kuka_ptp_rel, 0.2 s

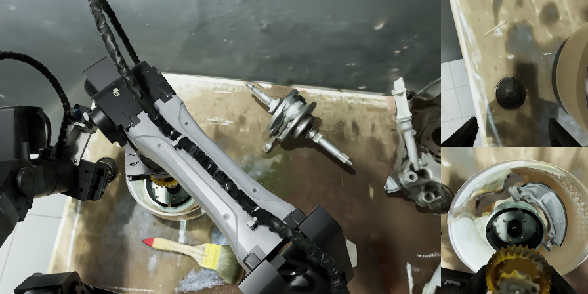R joints 55 129 122 -84 0 35, 249 125 123, -1 -1 -100, 33 -94 1, 64. L joints 19 64 34 -39 12 22, 231 274 77, 40 -8 -91, -9 -99 4, 75. Camera 93 -5 700, 35 8 -93, 22 -97 0

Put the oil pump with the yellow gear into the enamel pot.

R: PTP_REL {A1 -0.02, A2 0.03, A3 0.12, A4 -0.09, A5 0.00, A6 -0.03}
R: GRIP(22.0)
L: PTP_REL {A1 0.45, A2 0.32, A3 -1.41, A4 2.01, A5 0.66, A6 2.40}
L: GRIP(75.9)
